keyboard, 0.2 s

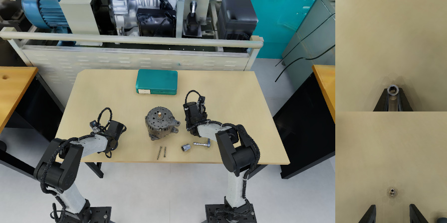R 177 891 591, 26 60 76, 95 0 -32, 41. L -336 930 437, -55 72 41, 72 16 68, 11. Camera 948, 1 83 56, 100 -1 0

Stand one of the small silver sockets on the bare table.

L> a3 r3 w2 i6 q1 j4 x11
